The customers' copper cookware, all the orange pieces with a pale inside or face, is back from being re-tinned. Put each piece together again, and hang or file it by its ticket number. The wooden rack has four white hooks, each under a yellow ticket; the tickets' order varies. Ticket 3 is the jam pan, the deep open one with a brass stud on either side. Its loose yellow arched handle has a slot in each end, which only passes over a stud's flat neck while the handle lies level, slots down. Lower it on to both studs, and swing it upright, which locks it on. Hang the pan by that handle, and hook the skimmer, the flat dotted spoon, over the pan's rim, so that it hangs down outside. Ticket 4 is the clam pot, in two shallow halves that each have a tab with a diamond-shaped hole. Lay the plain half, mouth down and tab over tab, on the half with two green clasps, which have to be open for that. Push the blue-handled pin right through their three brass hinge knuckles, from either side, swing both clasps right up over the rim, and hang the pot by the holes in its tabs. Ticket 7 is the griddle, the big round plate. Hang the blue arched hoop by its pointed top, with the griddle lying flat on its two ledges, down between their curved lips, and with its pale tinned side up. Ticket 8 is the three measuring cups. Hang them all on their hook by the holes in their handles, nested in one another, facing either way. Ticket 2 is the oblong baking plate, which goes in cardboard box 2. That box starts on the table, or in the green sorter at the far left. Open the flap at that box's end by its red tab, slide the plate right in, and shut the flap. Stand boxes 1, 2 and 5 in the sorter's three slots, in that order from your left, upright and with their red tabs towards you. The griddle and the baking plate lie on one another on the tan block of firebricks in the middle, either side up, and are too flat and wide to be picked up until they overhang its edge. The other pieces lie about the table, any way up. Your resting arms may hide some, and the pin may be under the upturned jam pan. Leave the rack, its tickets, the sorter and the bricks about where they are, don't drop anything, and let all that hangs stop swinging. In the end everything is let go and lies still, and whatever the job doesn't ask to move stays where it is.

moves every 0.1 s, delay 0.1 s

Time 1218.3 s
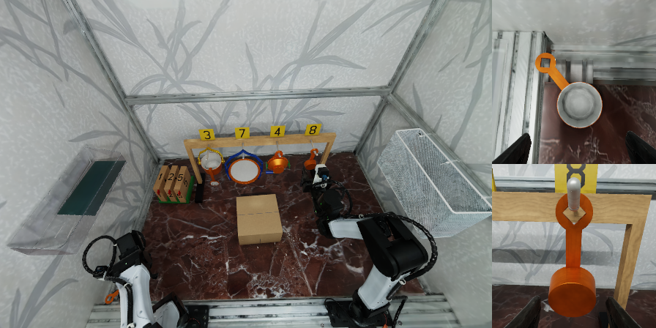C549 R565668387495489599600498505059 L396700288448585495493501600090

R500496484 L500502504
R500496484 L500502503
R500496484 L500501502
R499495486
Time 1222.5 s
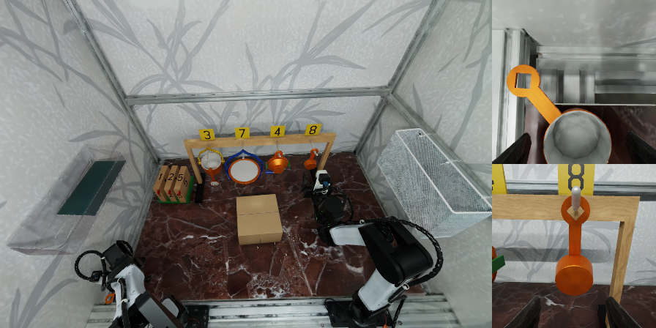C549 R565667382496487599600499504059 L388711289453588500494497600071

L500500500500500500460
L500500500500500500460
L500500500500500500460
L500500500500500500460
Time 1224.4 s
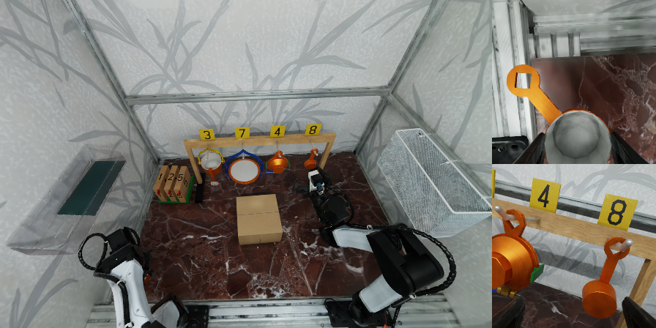C549 R555658378475481595595475520089 L405695293471596503502497600061

R489496493504493489500 L538485505498495485490
R488494492505492487500 L543482511498497483490
R491495493504493490500 L534484507499496486490
R491495493505493489500 L535485505498495485490
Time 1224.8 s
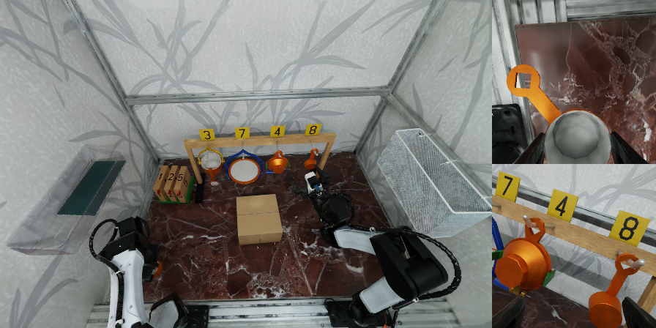C549 R552656375466479592590465525089 L415691298484599503503498600061

R490496492505493489500 L538484505497495484490
R489496490506492488500 L543481510496497483490
R492497492504494490500 L535484506497496486490
R492496491505494490500 L535484505496496485490
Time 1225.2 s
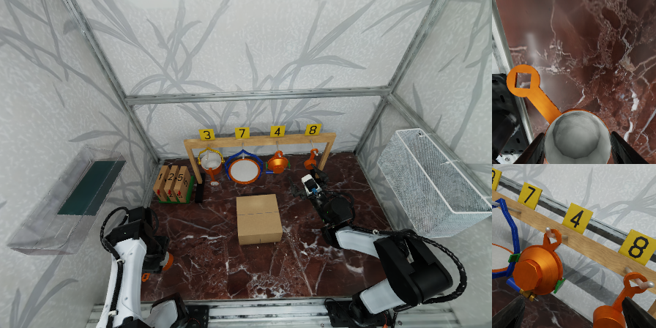C549 R548653373457477587584455529089 L425687303498600502504498600061

R492496491506494489500 L538483504496496484490
R491496490507493488500 L543479508496497482490
R493499492505494490500 L536483505497497486490
R493498491506494489500 L536483503496496485490
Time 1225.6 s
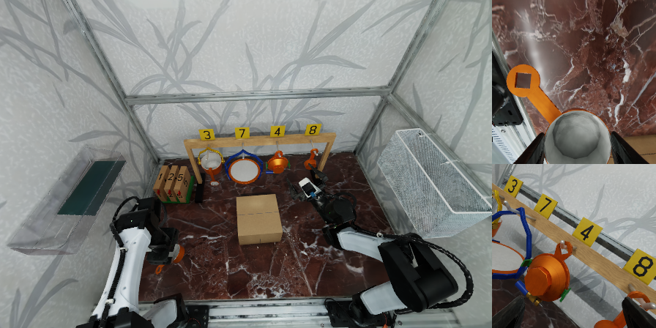C549 R545650369449475582577445531089 L435682308512599501504498600061

R493498490506494489500 L538482504495496484490
R493497488507494488500 L543479507495497482490
R495499491506495490500 L535482505495497485490
R494500490506495490500 L536482503495497485490
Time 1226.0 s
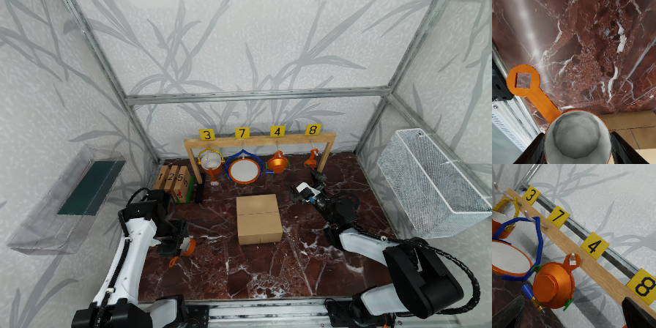C549 R542647365441474576569435531089 L446678312525597500505499600061

R492502490507494490500 L539481503494497484490
R490501487508493489500 L545478506495499482490
R492501490506494491500 L536481504495498485490
R491501488507494491500 L536481504495497484490
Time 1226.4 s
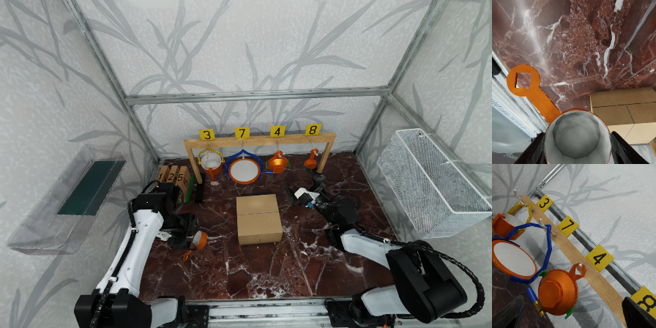C549 R539647362434474570561427530089 L456674316538592498506499600061

R490503487508493491500 L538480505495497483490
R488505486509493490500 L544477508495498482490
R491504489507494492500 L536480507496498485490
R488503488508494492500 L537479509496498484490
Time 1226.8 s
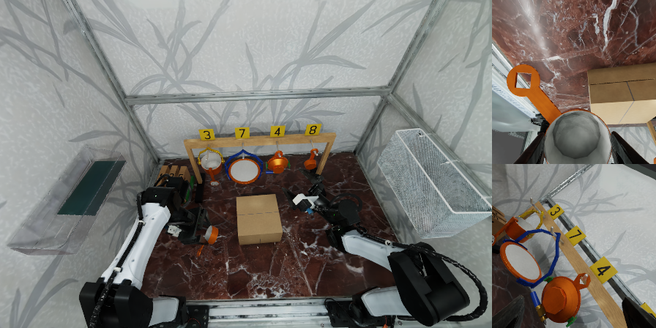C549 R536647359428475564553420528089 L467670319550586496507501600061

R485503485509493491500 L539478509496498483490
R482504483511492490500 L545475512496499481490
R486504486509493492500 L536479509497499484490
R485506486509493492500 L537479509496498483490
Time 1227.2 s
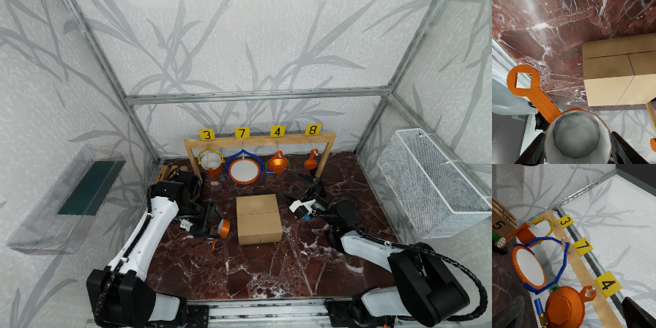C549 R532647354421476557544414524089 L477667323561579494508501600061

R483508484509492492500 L540479510496498482490
R480511482510491491500 L547478512496499480490
R484510486508493493500 L538480510497499483490
R480515484510492492500 L524482507497499488490
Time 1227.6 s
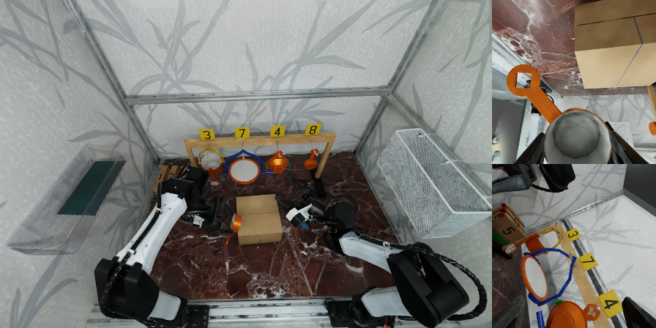C549 R527648349415476547536409519089 L488664327571570492509501600061

R475521480512490490500 L513484503498498492490
R478521483509491491500 L508487501498499494490
R478523481511490491500 L506489499497499495490
R477523478513489491500 L505490498497499496490
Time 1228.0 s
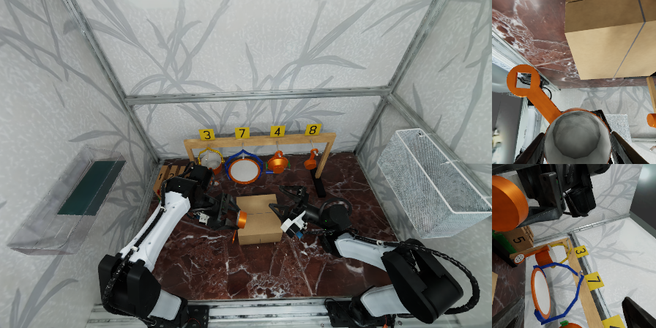C549 R520651343409478536528405511089 L490663328574567493508501600061

R480522482511491493500 L504490498497499496490
R481523480511491493500 L503492498498499497490
R484519481511492494500 L502495497498500498490
R484519481511491494500 L501498498
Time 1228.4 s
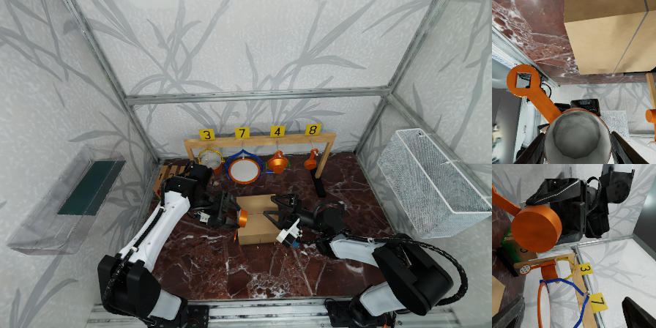C549 R514655336405480524521402502089 L491661328576564493508502600061

R489516487508494496500 L500499498
R491517490507495496500
R492517491506495497500
R492517491505495497500
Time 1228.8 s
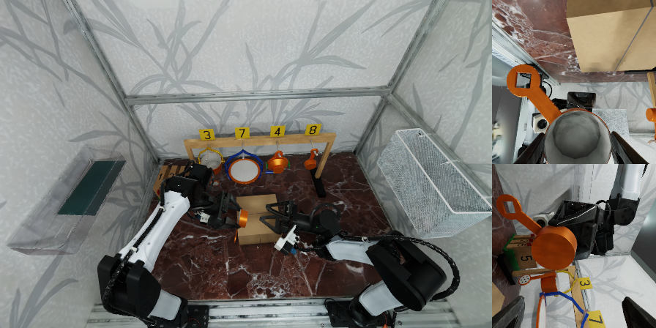C549 R510658331403481516518402494089 L491660328577564492508503600061

R493517492504496497500
R495515493503496497500
R495514494503497498500
R495515495502497498500
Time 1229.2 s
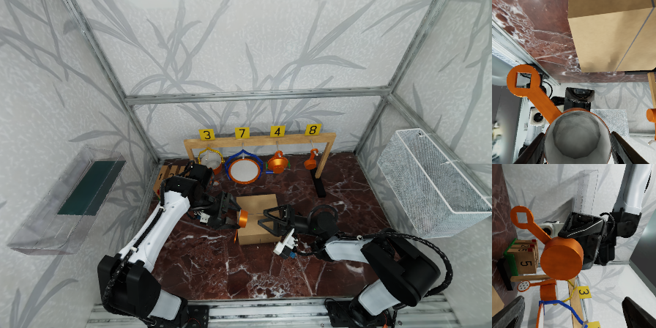C549 R509659328402482511517402489089 L491660328577564492508503600061

R494516494502497497500
R496514496501497498500
R497512499
R498511501
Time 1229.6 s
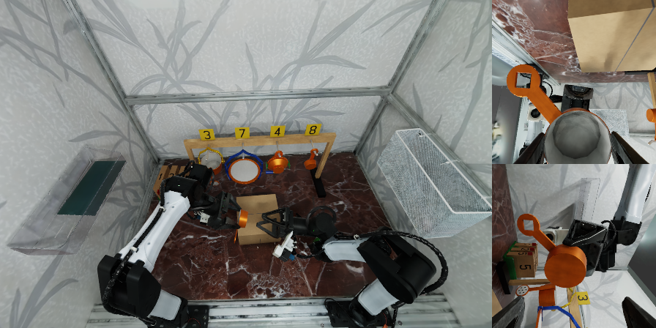C549 R508661327402482508517402487089 L491660328576564492508503600061

R499510501
R499509502
R499509502
R499509502
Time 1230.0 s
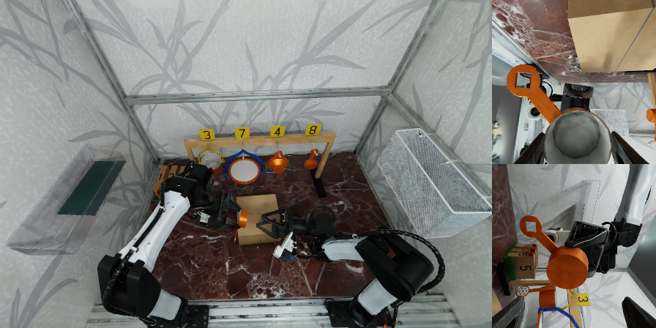C549 R507662327402483507516402487089 L491660328576564492508503600061

R499505501
R500502501
hold
hold
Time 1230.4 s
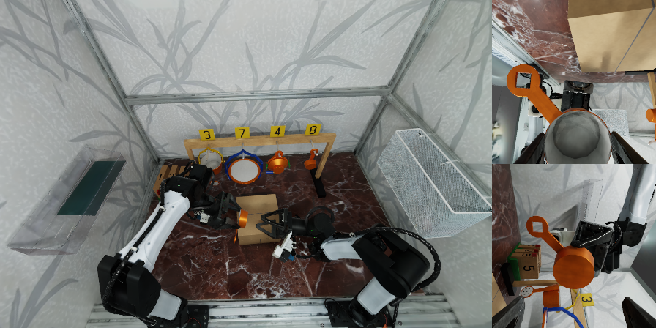C549 R507663327402483507516402488089 L491660328576564492508503600061

R490497503500502501500
R482494506501503502500
R477491508502503502500
R478491511502505503500
R482494511501506502500
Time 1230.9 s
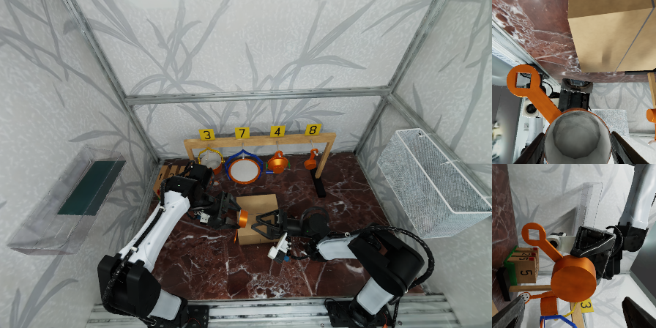C549 R502662326402481506518403486089 L491660328576564492508503600061

R485498509500505501500
R487498509500505501500
R488496509500505502500
R490497508500504502500
